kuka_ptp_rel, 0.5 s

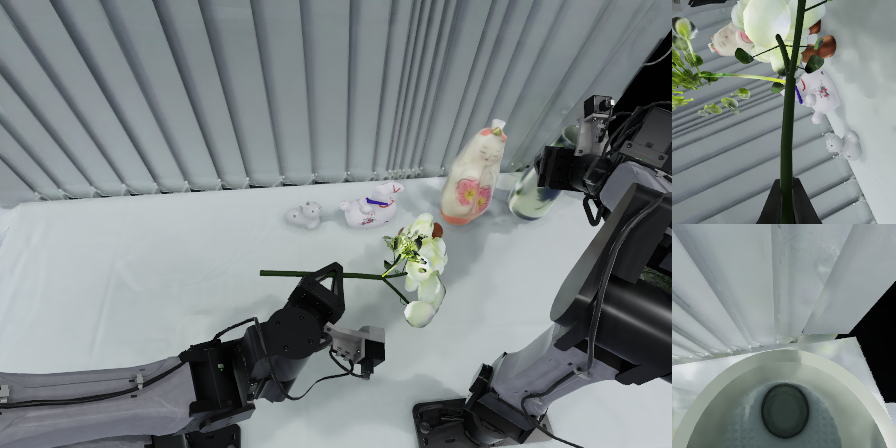R joints -39 89 59 -11 -23 -18, 377 -445 147, 78 -11 -62, -18 -98 -5, 66. L joints -74 62 18 25 -41 96, 195 -28 153, 83 -51 -24, -2 40 -92, 7. Camera -90 -1 688, 57 -6 -82, -10 -99 0

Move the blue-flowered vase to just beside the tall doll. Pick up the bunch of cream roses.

R: PTP_REL {A1 -0.01, A2 0.27, A3 -0.85, A4 1.31, A5 -0.05, A6 0.08}
R: GRIP(25.3)
L: PTP_REL {A1 -4.17, A2 5.09, A3 0.62, A4 4.34, A5 -5.64, A6 2.66}
L: GRIP(0.0)
